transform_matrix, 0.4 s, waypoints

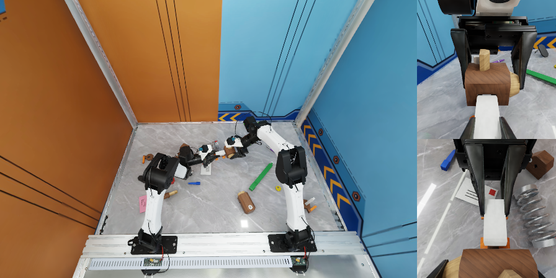R 426 -59 106, -10 73 -68, 95 26 14, 73. L 417 11 99, 27 -96 -2, -96 -26 -14, 24. Camera -113 53 892, 63 0 -78, -1 -100 -2
right matrix: -0.283 0.954 -0.101 0.426 0.633 0.265 0.728 -0.059 0.721 0.142 -0.679 0.106; gripper: 0.073
left matrix: -0.132 -0.955 0.265 0.417 -0.058 -0.260 -0.964 0.011 0.990 -0.143 -0.022 0.099; gripper: 0.024

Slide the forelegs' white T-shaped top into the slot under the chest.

right gripper: 0.032
left matrix: -0.128 -0.957 0.261 0.418 -0.060 -0.255 -0.965 0.011 0.990 -0.139 -0.024 0.096; gripper: 0.000
